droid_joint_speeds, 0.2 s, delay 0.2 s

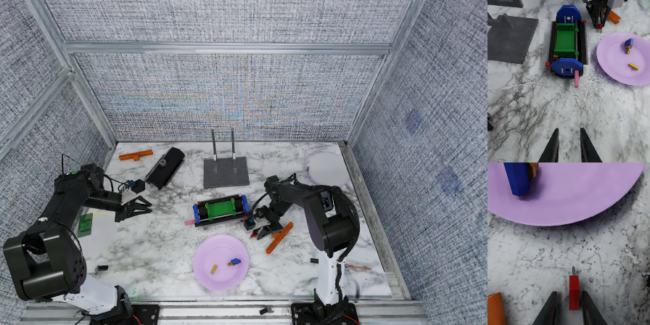R joints 20 114 69 -53 -34 -103, 263 -110 15, -29 49 -82, 87 50 -1, 26. L joints 16 90 71 -73 48 93, 288 258 170, 18 -73 -66, -97 -24 0, 20. Camera -126 -51 887, 65 -1 -76, -1 -100 1

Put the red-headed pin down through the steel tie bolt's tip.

[0.00, 0.00, 0.00, 0.00, 0.00, 0.00, 0.72, 0.00, 0.00, 0.00, 0.00, 0.00, 0.00, 0.79]
